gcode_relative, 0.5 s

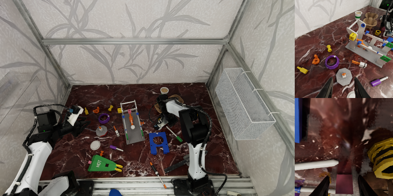R 383 -230 17, 15 -25 -96, 86 51 0, 48. L 285 250 203, 66 -56 -50, -64 -76 0, 35. Camera -121 -72 892, 63 0 -78, -1 -100 0

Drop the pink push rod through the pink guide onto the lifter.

T1 G91 G1 X0.7 Y-0.1 Z9.6 A-0.3 B0.2 C0.3 S0.0
T2 G91 G1 X-0.3 Y-0.1 Z-0.3 A0.0 B0.0 C0.0 S35.0
